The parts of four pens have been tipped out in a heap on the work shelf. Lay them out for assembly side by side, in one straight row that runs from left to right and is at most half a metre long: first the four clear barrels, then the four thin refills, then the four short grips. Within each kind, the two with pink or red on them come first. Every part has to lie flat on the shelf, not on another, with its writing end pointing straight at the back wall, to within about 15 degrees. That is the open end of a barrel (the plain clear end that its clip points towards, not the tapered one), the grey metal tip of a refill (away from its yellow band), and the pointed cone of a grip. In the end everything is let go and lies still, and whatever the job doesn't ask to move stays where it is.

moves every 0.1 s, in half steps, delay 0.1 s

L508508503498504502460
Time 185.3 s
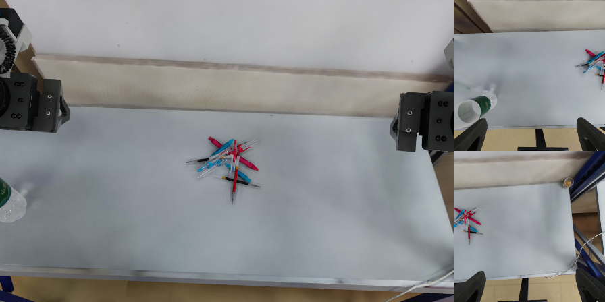C558 R569598320503586550600501492094 L430602330503588547600500494094

L519518506496506504460
L542542514491516509460
L560562522487522511478
L584588532481530516488
L599606542480534520500
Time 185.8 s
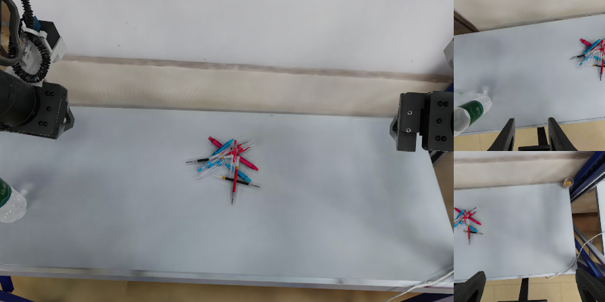C558 R569598320503586550600501492094 L441610331506592539598503478034

L609618549478538520500
L612622553478540520500
L610620555480540518500
L614620553479544516500
L613620549479548514500
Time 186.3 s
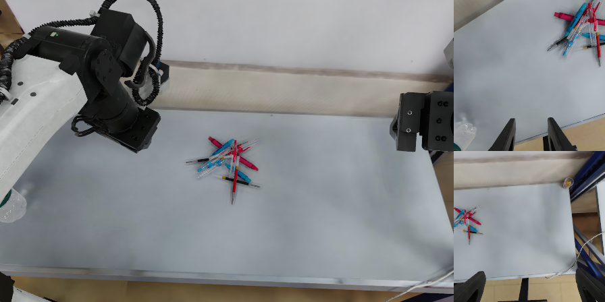C558 R569598320503586550600501492094 L463633338504598521587507451034

L617616549481550512500
L605596550486546505500
L595580547490542501500
L567560531492532499500
L550550521494524499500
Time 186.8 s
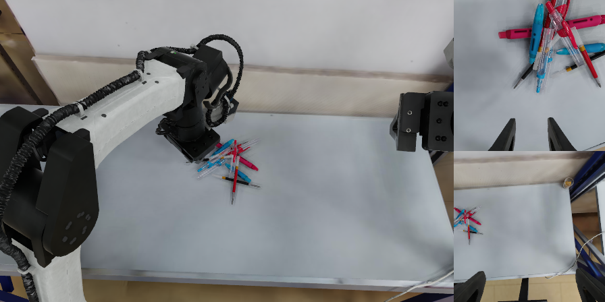C558 R569598320503586550600501492094 L485659347500600505567504426034

L529532509496514496500
L520520504496510496500
L514508503497506494500
L512506499496506496500
L512506497494504497500
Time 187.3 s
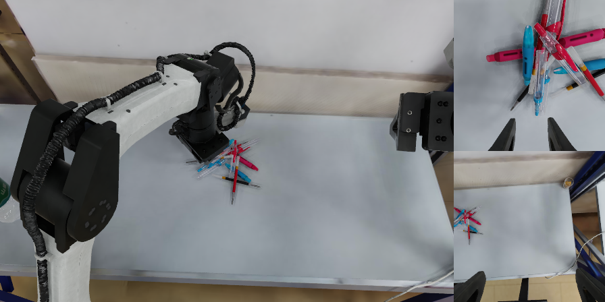C558 R569598320503586550600501492094 L487662349500600505564504423034

L510506495494504497500
L510506495494504497500
L510506495494504497500
L510506495494504497500
L510506495494504497500
L510506495494502497500
L510506495494502497500
L510506495494502497500
L510506495494502497500
L510506495494502497500
L510504495494502497500
L508500497
L506498495
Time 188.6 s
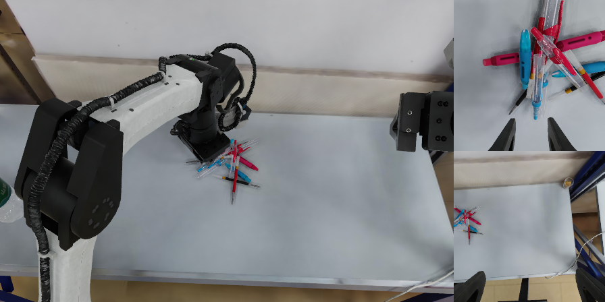C558 R569598320503586550600501492094 L488663349501600504563502422034

L502498496
L501500494
L499500494
L499500494
L499500494
L499500494
L499500494
L499500494
L500500496
L497506494
L497512494494502503500
L495514492494502503500
L495518492492502505500
L495518490492500505500
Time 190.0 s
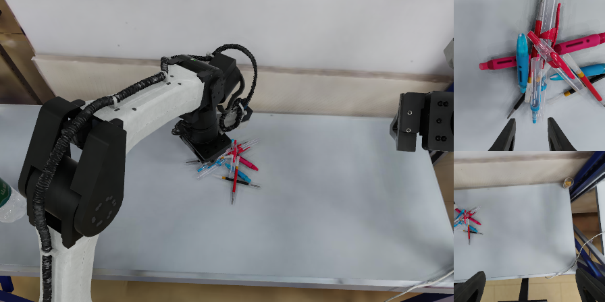C558 R569598320503586550600501492094 L489665349501600503562501422034

L495516492494500505500
L495516490494500505500
L495516490494500505500
L495516490494500505500
L495520490492500505500
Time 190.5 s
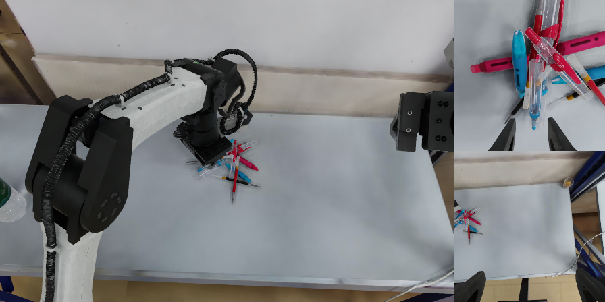C558 R569598320503586550600501492094 L488668348500600500562500422034

L493520489492500505500
L493518491492500505500
L495516490494500505500
L495518490492500505500
L493516491492500505500
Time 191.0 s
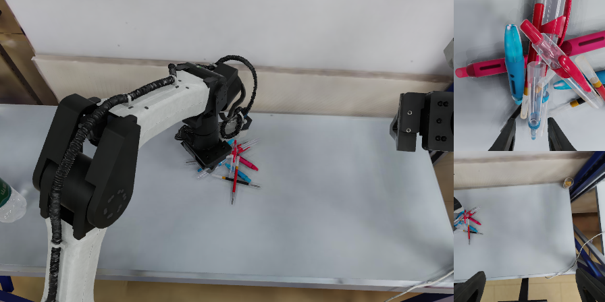C558 R569598320503586550600501492094 L488671348498600497562499422034

L493518489492500505500
L493518487492500505500
L493522487492500505500
L490526485490500505500
L500500500500500500500
hold
L500500500
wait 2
L498500498500500500473
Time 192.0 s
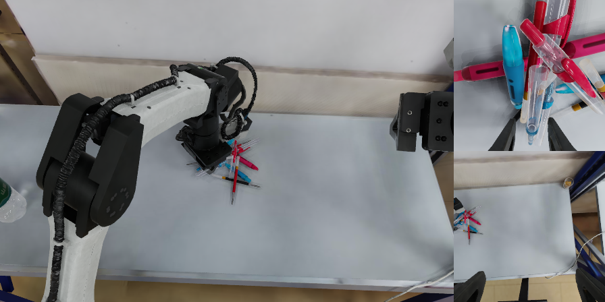C558 R569598320503586550600501492094 L488672348498600497562499422034

L498500498500500500473
L498502498498500500487
L495504494498500502495
L495504494498500502495
L495504494498500502495
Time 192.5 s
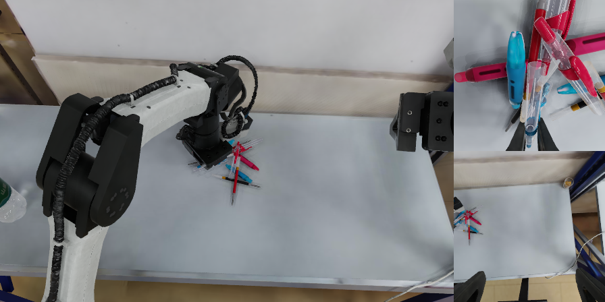C558 R569598320503586550600501492094 L488671348499600497562499422012

L495504494
L495504494
L495504494
L495504494
L495504494
L495504494
L495504494
L495504494
L496504496
L495504494
L496504496
L496504496
L496504496
L496504496
L495504494
L496504496
L496504496
L496504496
L496502496
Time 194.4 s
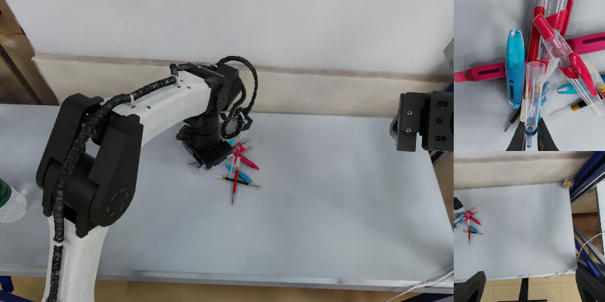C558 R569598320503586550600501492094 L488671348499600497562499422012

L498502496
L498502498
L498502498
L498502498
L498502498
L498502498
L498498498
L498492500502500500490
L498482502504500498490
L500472504506500497490
L501464506510500495490
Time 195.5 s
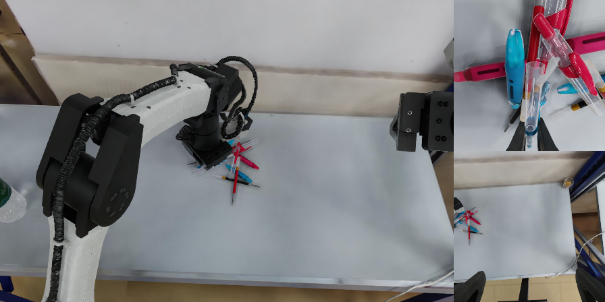C558 R569598320503586550600501492094 L488672348498600497562498421012

L503454506512500495490
L502436504515498492490
L502418504519494490490
L495410472517476488490
L488410443513458489490
L478430398505434493490
L476448376500416496490
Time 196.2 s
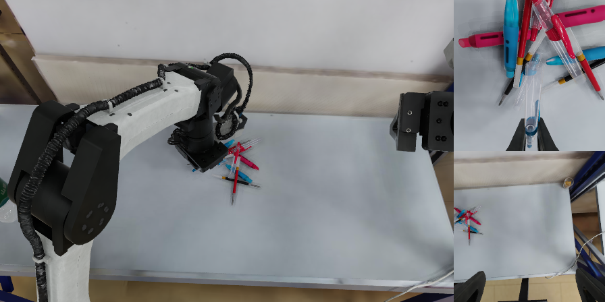C558 R569598320503586550600501492094 L485663339500600499572500430012

L470464360496404498490
L468472358494396499490
L469492372496400500490
L474508384496408500490
L484528423500432498490
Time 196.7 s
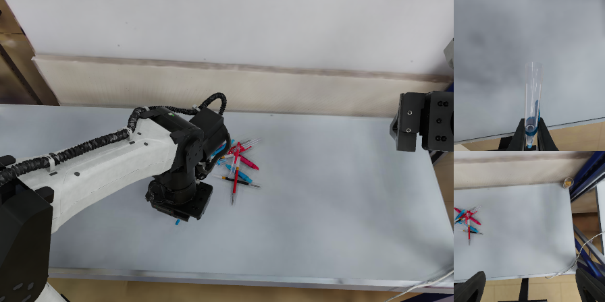C558 R569598320503586550600501492094 L476664308495599490597503475012

L496538458505452493490
L509532493511468489490
L517522510513480487490
L520512518515486486490
L518510516513490487490
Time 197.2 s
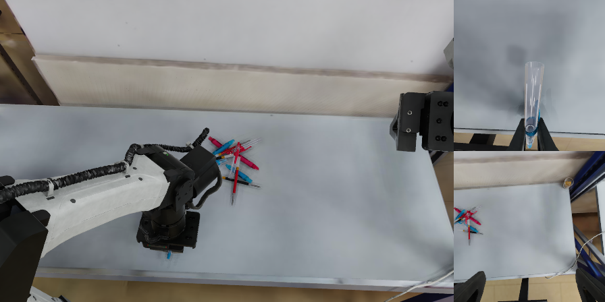C558 R569598320503586550600501492094 L474672301495599488600505492012

L513512511509492489490
L513512509507494491490
L513510509507494491490
L511510507507494491490
L511510507507494491490
L511510507505494491490
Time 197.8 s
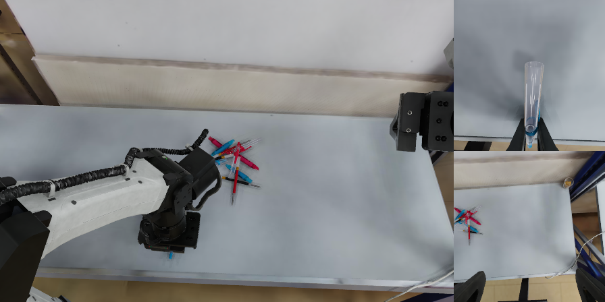C558 R569598320503586550600501492094 L474673301496599489600504493012

L511510507505494493490
L511510507505494493490
L511510507505494493490
L511510507505494493490
L504502504502498496490
L500496498500500500490
L500496500500500500514
L502496502500500498514
L502496502502500498512
L504496504
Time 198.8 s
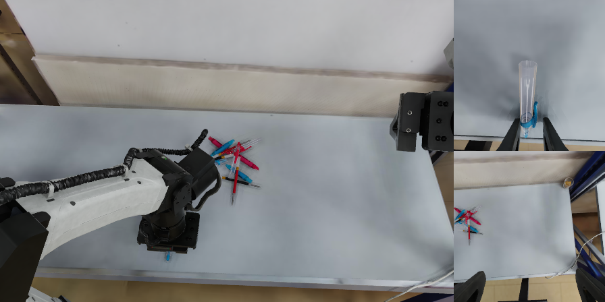C558 R569598320503586550600501492094 L473673301495599489600504493024

L504498504
L504498504
L509482507507500491500
L511466511513500487500
L520440522524502478500
L527412533535504468500
L541410568535520470494
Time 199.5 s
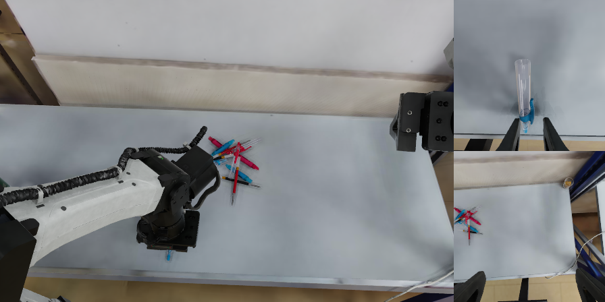C558 R569598320503586550600501492094 L475669303500600496600499492025

L554418599532536477494
L571444644521558490500
L575464671514574499500
L576480681509586507500
L570482678505594512500
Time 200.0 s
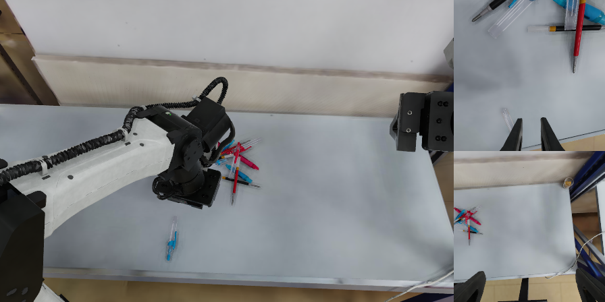C558 R569598320503586550600501492094 L487661326507600505594495466019

L563480667503594512500
L552480656501592514500
L527490608499574514500
L507496568495556515500
L484498520493534513500
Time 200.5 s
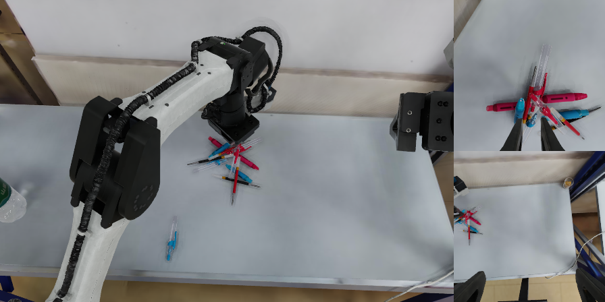C558 R569598320503586550600501492094 L503663359507600505564500423019

L479494506497520510500
L476490498499510508500
L478486504501504506500
L480486506
L483486508
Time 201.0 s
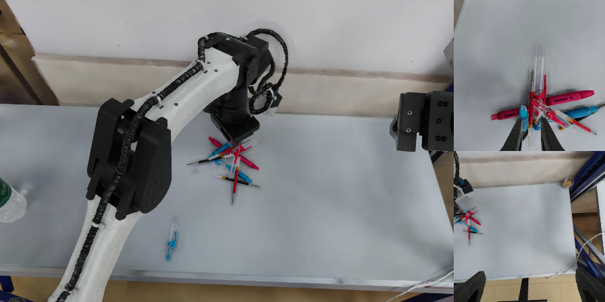C558 R569598320503586550600501492094 L503664360503600501554499416019

L483486510
L485486512
L487486511
L491486511
L491486511
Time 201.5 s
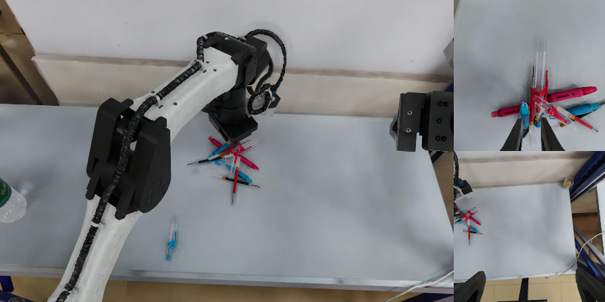C558 R569598320503586550600501492094 L502664360502600500554499416019

L493486511
L493486511
L493486511
L493486511
L493486511
L493486511
L493486511
L493486511
L493488511
L495490507
L496494504
L500494502
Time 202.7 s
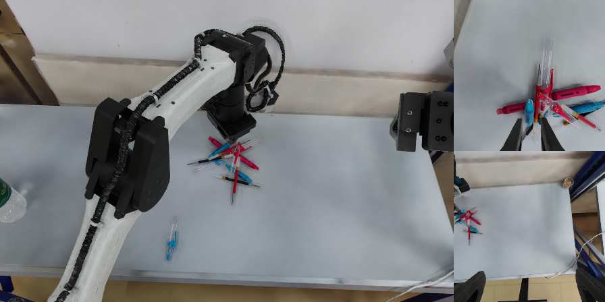C558 R569598320503586550600501492094 L501663361501600501555500416019

L500494502
L500496502
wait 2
L498502502
L496508504502498502500
L495512507502498504500
L494518505
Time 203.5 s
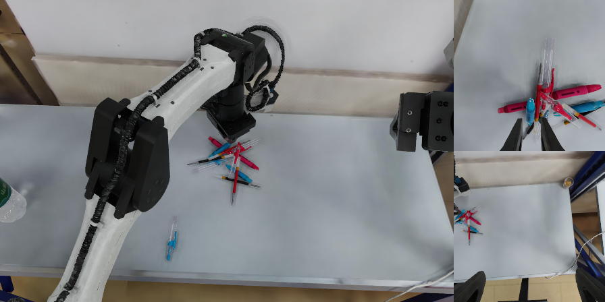C558 R569598320503586550600501492094 L501663361501600502555501416019

L496524502498498504500
L498526500
L498530500
L498532500496498502500
L498530498
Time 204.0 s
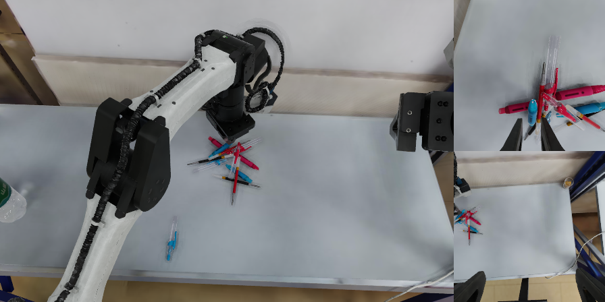C558 R569598320503586550600501492094 L500664361499600502555502416019

L498536498494498503500
L498538498494498505500
L498536498494498505500
L498534498
L500526498496498502500
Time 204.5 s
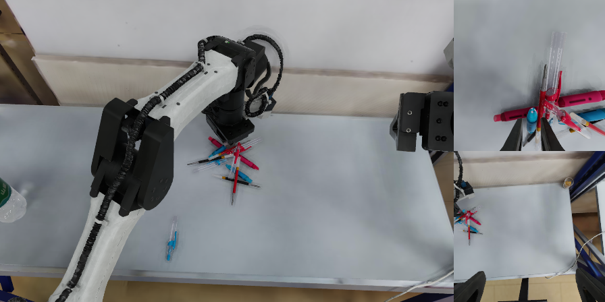C558 R569598320503586550600501492094 L500669361497600498555500416019

L500522500
L500528498
L500532498496498502500
L500530498
L498534496494498503500
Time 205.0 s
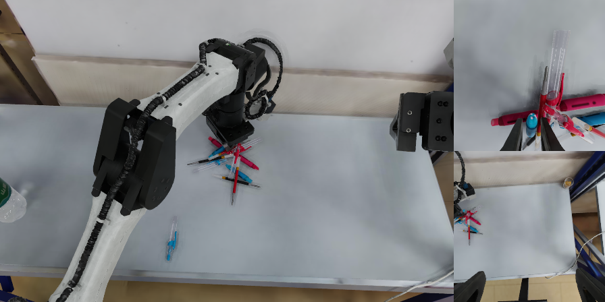C558 R569598320503586550600501492094 L499670360497600497555500416019

L498536496494498503500
L498538496494498503500
L500500500500500500500
hold
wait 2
L500502500500500500488
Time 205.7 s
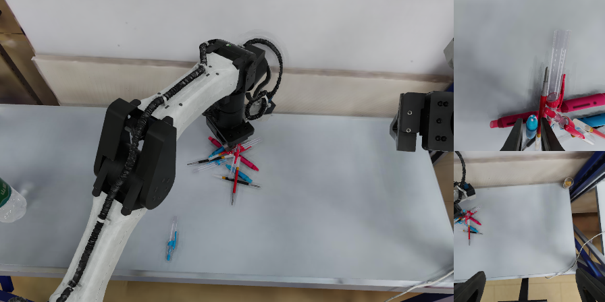C558 R569598320503586550600501492094 L499670360497600497555500416019

L500502500500500500488
L500504502500500500494
hold
hold
hold
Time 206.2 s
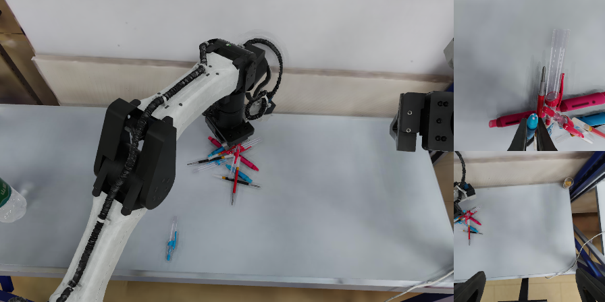C558 R569598320503586550600501492094 L499670360497600497555499416010

hold
hold
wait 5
L500498502
L500492502502500500504
L502482504504500498500
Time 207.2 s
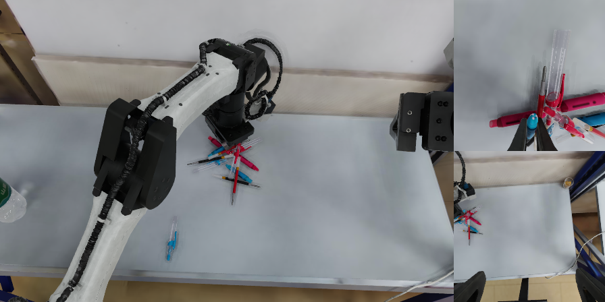C558 R569598320503586550600501492094 L500670361497600497555499416010

L502474502506500497490
L502466504508500495490
L502460504510500495504
L506446503511498493500
L508434501513498491500
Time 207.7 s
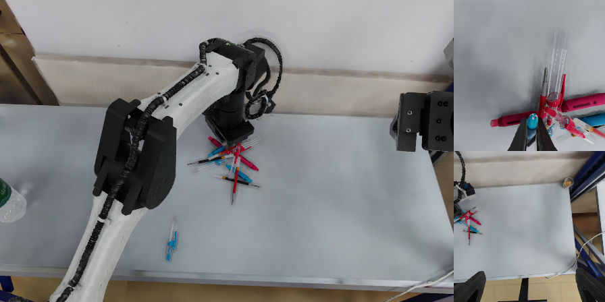C558 R569598320503586550600501492094 L499670361497600497555500416010

L526426481511486491500
L544420461509476491500
L575426422499458492500
L597434384489444495500
L614442356480432498490
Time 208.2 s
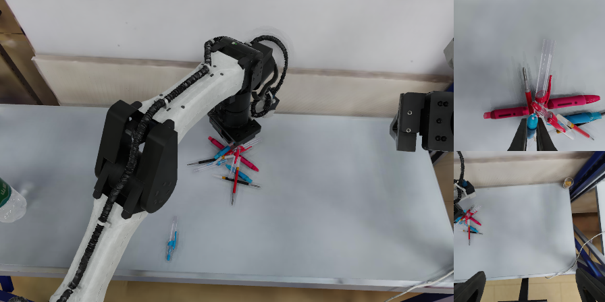C558 R569598320503586550600501492094 L506667355496600497566500425010

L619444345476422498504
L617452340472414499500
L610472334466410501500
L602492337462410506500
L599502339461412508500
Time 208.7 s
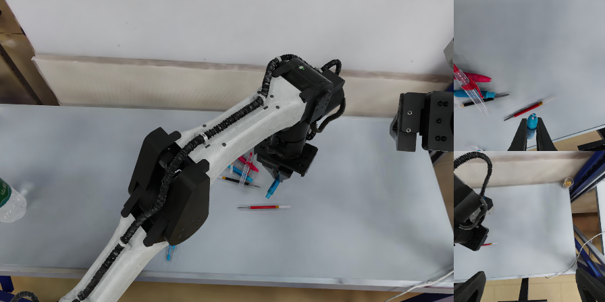C558 R569598320503586550600501492094 L531660328501599488590494457009

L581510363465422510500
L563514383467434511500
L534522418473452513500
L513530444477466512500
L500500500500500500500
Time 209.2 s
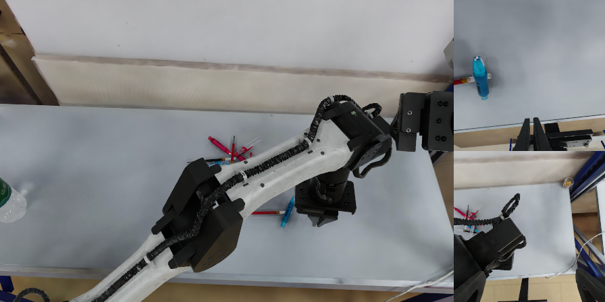C558 R569598320503586550600501492094 L543665310502597476599495489004

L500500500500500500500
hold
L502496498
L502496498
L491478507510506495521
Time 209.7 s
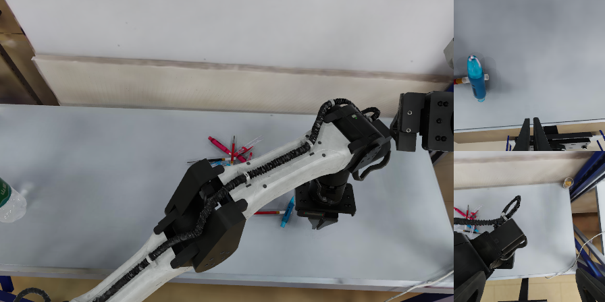C558 R569598320503586550600501492094 L543666310501597476599496488004

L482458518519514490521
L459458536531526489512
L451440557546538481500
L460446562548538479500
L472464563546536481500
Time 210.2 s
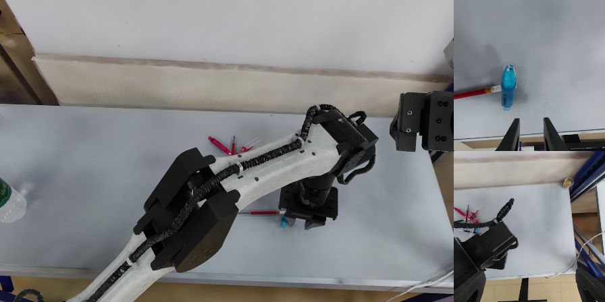C558 R569598320503586550600501492094 L533666314497599486597499474025

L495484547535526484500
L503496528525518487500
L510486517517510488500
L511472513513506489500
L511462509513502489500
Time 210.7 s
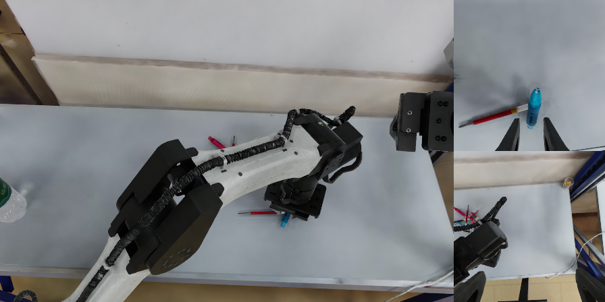C558 R569598320503586550600501492094 L531670319499600496593500464025

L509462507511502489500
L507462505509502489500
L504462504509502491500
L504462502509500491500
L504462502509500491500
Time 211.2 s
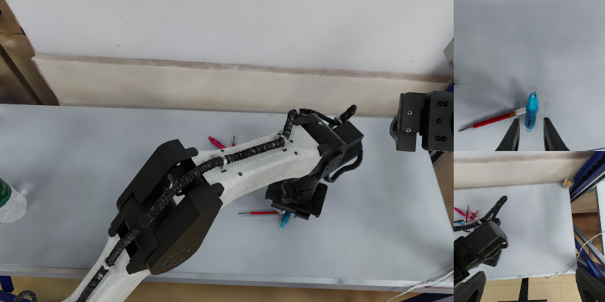C558 R569598320503586550600501492094 L532670320500600498593499463025

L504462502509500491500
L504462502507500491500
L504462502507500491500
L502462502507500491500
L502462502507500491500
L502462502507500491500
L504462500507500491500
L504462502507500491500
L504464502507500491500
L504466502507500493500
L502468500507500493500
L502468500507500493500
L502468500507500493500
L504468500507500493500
